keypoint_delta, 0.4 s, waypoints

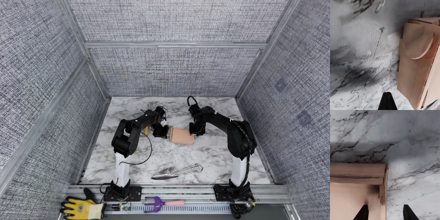R 198 834 469, -8 100 0, 99 8 -13, 42. L 4 852 457, 43 89 -12, 89 -45 -13, 0. Camera 881, 0 77 64, 100 0 0

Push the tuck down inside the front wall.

R499500500496499501505500500 L505495501511493507512495507
